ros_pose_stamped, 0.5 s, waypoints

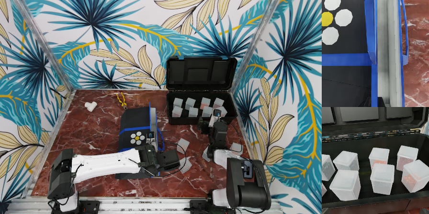R 398 -336 136, 95 -9 -31, -11 -99 -5, 92. L 190 -31 150, 56 5 -82, 6 -100 -2, 5. Camera -111 -66 884, 62 -1 -78, 0 -100 1
right_pose: {position: {x: 0.3980, y: -0.3356, z: 0.1364}, orientation: {x: 0.807, y: -0.057, z: 0.588, w: 0.013}}
right_gripper: {position: 0.0920}
left_pose: {position: {x: 0.1901, y: -0.0306, z: 0.1498}, orientation: {x: -0.955, y: -0.025, z: -0.296, w: 0.019}}
left_gripper: {position: 0.0047}

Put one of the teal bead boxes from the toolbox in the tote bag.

right_pose: {position: {x: 0.4510, y: -0.3094, z: 0.1225}, orientation: {x: 0.934, y: -0.102, z: 0.343, w: 0.012}}
right_gripper: {position: 0.0760}
left_pose: {position: {x: 0.1875, y: 0.0819, z: 0.2587}, orientation: {x: -0.947, y: -0.065, z: -0.297, w: -0.100}}
left_gripper: {position: 0.0000}
